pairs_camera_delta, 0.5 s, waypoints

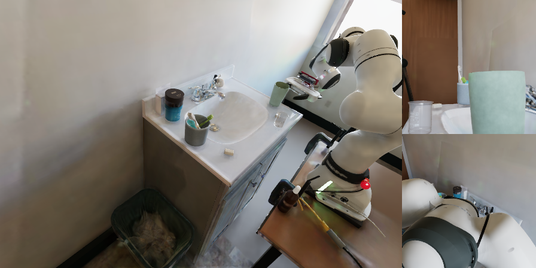R 448 -212 1123, -82 26 -51, -55 -61 57, 90. Camera 579, 15 -73 -66

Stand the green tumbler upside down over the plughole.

position x=-65 y=+30 z=-30 rotation rx=+1.0 ry=+1.1 rz=-0.3 grip=+1
